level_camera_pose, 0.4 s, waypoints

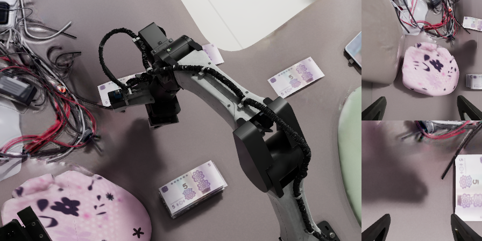R -75 884 338, -38 92 -14, -30 2 95, 81. L -269 646 42, -22 88 42, 86 -2 50, 94. Camera 950, 0 94 33, 100 0 0
R481721334462592486470502595081 L433661260478588542586498550094

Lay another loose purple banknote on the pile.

R468728355439578486477499597082
